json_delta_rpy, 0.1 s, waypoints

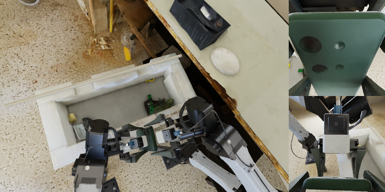R 160 -42 487, 13 90 -42, 99 -15 -3, 92. L 163 -25 424, -18 -93 -33, -98 19 1, 82. Camera 203 69 993, 20 -28 -94, -38 -91 19

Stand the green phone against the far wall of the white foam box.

{"right": {"position": {"x": 2.5, "y": 2.7, "z": -14.0}, "rotation": {"roll": -1.1, "pitch": -0.2, "yaw": -1.5}}, "left": {"position": {"x": 0.1, "y": 0.0, "z": 0.0}, "rotation": {"roll": 0.0, "pitch": 0.0, "yaw": 0.3}, "grip": 0.75}}
